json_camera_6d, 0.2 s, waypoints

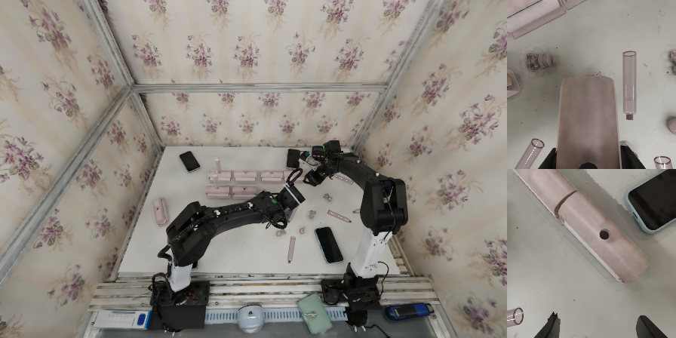R 260 39 973, -36 28 89, 67 -58 46, 60. L 104 159 846, 17 12 98, 88 42 -20, 46. Camera 875, 1 -63 -77
{"right": {"position": [0.260, 0.039, 0.973], "rotation": [-0.646, -0.763, -0.016, 0.674, -0.580, 0.457], "gripper": 0.060}, "left": {"position": [0.104, 0.159, 0.846], "rotation": [0.438, -0.898, 0.034, 0.883, 0.423, -0.204], "gripper": 0.046}}

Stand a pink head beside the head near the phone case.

{"right": {"position": [0.293, 0.034, 0.960], "rotation": [-0.472, -0.878, 0.078, 0.847, -0.427, 0.317], "gripper": 0.056}, "left": {"position": [0.147, 0.120, 0.848], "rotation": [0.584, -0.805, -0.100, 0.717, 0.570, -0.402], "gripper": 0.041}}
